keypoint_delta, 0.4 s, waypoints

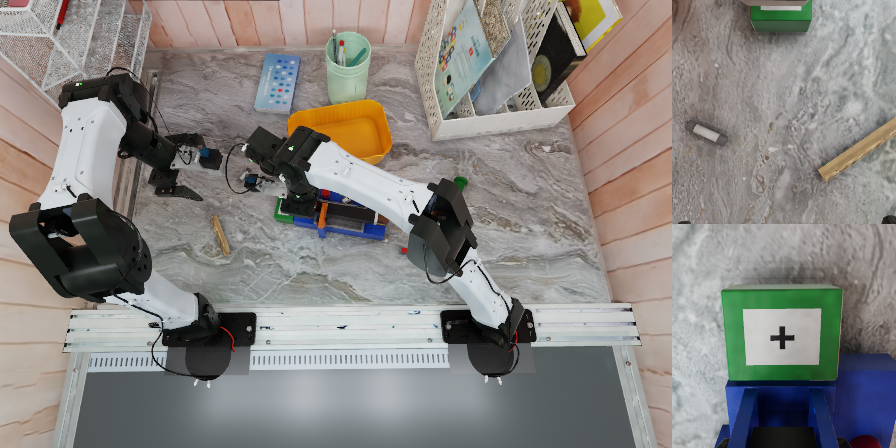R -83 733 278, -9 100 2, 18 -1 98, 44. L -281 660 307, 41 91 -7, -16 0 -99, 81. Camera 808, -1 95 30, 100 1 0

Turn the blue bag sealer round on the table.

R500502498495500479504500518 L500500500501500504499500495
